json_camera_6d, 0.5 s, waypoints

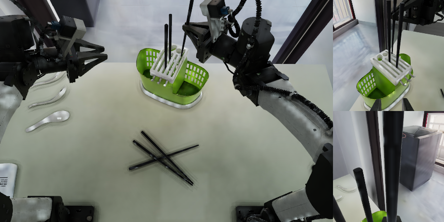R 54 -214 660, -77 -55 33, 64 -69 35, 6. L -161 -142 635, 89 -23 40, 38 84 -37, 21. Camera 840, 1 -41 -91
{"right": {"position": [0.054, -0.214, 0.660], "rotation": [-0.040, -0.479, -0.877, 0.641, -0.685, 0.345], "gripper": 0.006}, "left": {"position": [-0.161, -0.142, 0.635], "rotation": [0.251, -0.486, -0.837, 0.384, 0.844, -0.374], "gripper": 0.021}}

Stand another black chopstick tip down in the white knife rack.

{"right": {"position": [0.054, -0.208, 0.675], "rotation": [-0.044, -0.473, -0.880, 0.638, -0.691, 0.340], "gripper": 0.000}, "left": {"position": [-0.161, -0.142, 0.635], "rotation": [0.253, -0.486, -0.837, 0.379, 0.845, -0.376], "gripper": 0.021}}
